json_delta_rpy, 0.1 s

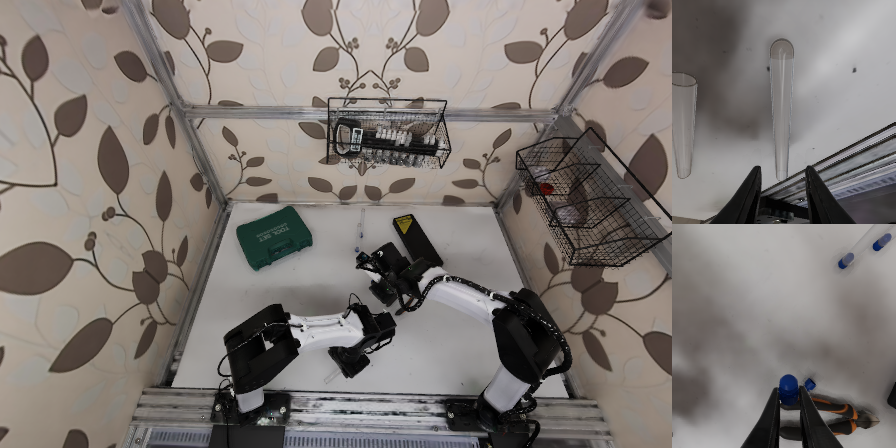R 326 -39 88, 37 25 -90, 75 -65 12, 14. L 106 65 42, -13 16 -98, -78 -63 0, 36. Camera -98 69 918, 63 3 -78, 2 -100 -1

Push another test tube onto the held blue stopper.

{"right": {"position": {"x": 1.0, "y": 0.2, "z": 0.9}, "rotation": {"roll": 0.3, "pitch": -0.1, "yaw": -0.2}, "grip": 0.00}, "left": {"position": {"x": 0.1, "y": 0.5, "z": 0.0}}}
